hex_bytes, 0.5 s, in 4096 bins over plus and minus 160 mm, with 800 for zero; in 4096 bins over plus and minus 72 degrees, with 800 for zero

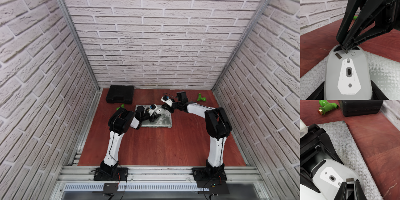R 123 790 591, -75 56 35, 36 -10 93, 14. L 75 839 565, 83 24 50, 51 2 -86, 59. Camera 879, 1 77 64, 100 -2 0

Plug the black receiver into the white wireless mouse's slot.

7FA8028018008007FEFFF800800800803806803CC5
